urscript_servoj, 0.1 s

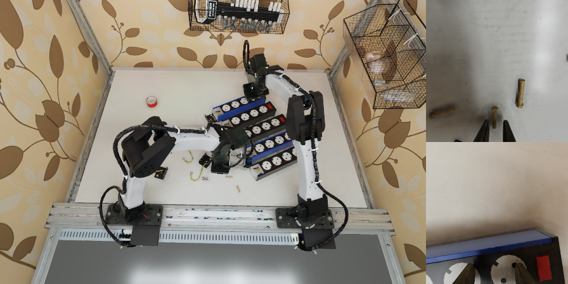R joints 17 136 116 -45 0 0, 537 -139 59, 39 12 -91, 29 -96 0, 40. L joints -59 112 73 -47 3 36, 185 -9 21, -1 -8 -100, -100 8 1, 15. Camera -184 17 884, 50 1 -87, 2 -100 0
servoj([0.2998, 2.3778, 2.0274, -0.7922, 0.0055, 0.0010]) # right
rq_move(147) # right
servoj([-1.0211, 1.9615, 1.2780, -0.8162, 0.0441, 0.6314]) # left
rq_move(215) # left

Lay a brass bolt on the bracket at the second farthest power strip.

servoj([0.2989, 2.3973, 2.0467, -0.8237, -0.0023, -0.0012]) # right
rq_move(148) # right
servoj([-1.0218, 1.9776, 1.2675, -0.7839, 0.0426, 0.6524]) # left
rq_move(216) # left
